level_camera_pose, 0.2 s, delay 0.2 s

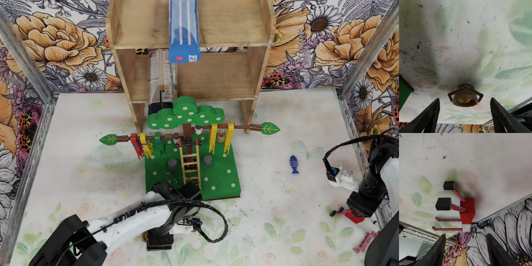R 469 834 274, 16 98 -13, 68 -1 73, 56. L -123 887 209, -28 96 -3, 12 1 -99, 68. Camera 926, 1 85 53, 100 -1 0
R617708319516598487568499573056 L469722302472596497512501401068

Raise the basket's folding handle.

R617708319516598487568499573055 L467725302468595495514500401069
